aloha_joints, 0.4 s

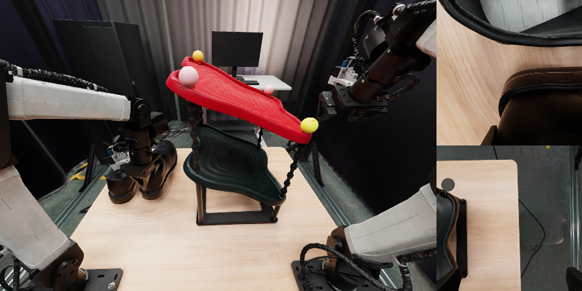R joints -13 78 98 -83 -5 -12, 280 -362 297, 46 -2 -89, -1 -100 2, 94. L joints -24 95 70 -73 0 -99, 235 203 88, -12 6 -99, 96 -26 -13, 23. Camera -120 -8 487, 82 -4 -58, -4 -100 2
[-0.426, 1.660, 1.225, -1.271, -0.001, -1.729, 0.24, -0.231, 1.357, 1.705, -1.445, -0.087, -0.211, 1.00]

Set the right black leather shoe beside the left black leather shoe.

[-0.409, 1.712, 1.237, -1.274, 0.014, -1.711, 0.00, -0.231, 1.357, 1.705, -1.445, -0.087, -0.211, 1.00]
